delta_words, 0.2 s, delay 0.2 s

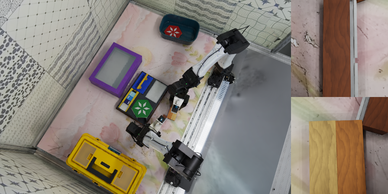R 173 1172 323, -20 87 -45, -92 -1 39, 47. L 47 1169 186, 29 88 38, 76 3 -65, 30. Camera 1189, 0 95 31, 100 0 0

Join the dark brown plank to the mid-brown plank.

R right 0 tipaway 0 close 45 L right 11 down 2 near 7 ccw 8 tipright 1 close 30
